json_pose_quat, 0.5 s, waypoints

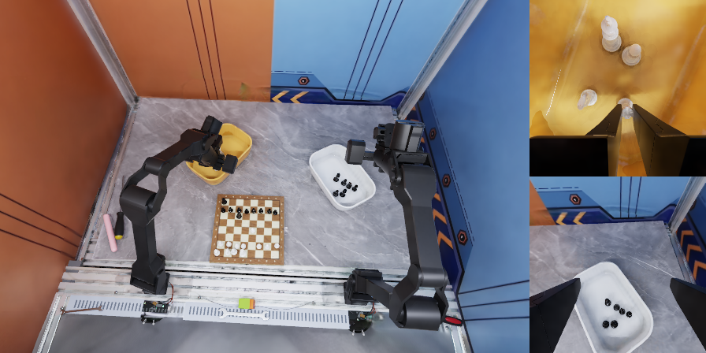R 355 -316 286, 76 -2 -65, -4 -100 -1, 86. L 420 178 35, 25 -6 -97, -25 -97 0, 8. Camera -105 -19 940, 47 1 -88, 5 -100 1
{"right": {"position": [0.355, -0.316, 0.286], "rotation": [0.004, 0.909, -0.018, 0.417], "gripper": 0.086}, "left": {"position": [0.420, 0.178, 0.035], "rotation": [0.016, 0.984, -0.124, 0.129], "gripper": 0.008}}

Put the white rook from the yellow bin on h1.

{"left": {"position": [0.402, 0.166, 0.111], "rotation": [0.020, 0.977, -0.167, 0.129], "gripper": 0.002}}
